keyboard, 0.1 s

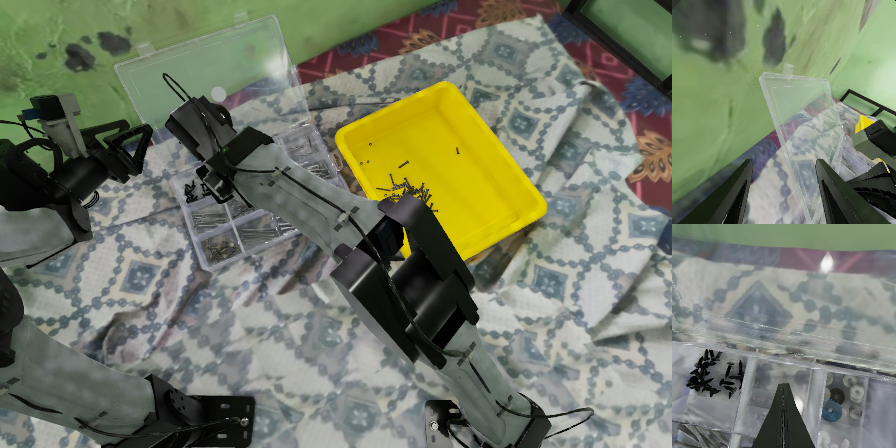R -190 580 317, -29 85 45, 81 -3 58, 3. L -346 510 362, 48 15 86, 84 -36 -41, 66. Camera 622, -1 94 35, 100 1 0

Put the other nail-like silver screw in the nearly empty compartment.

R> d1 f1 x3
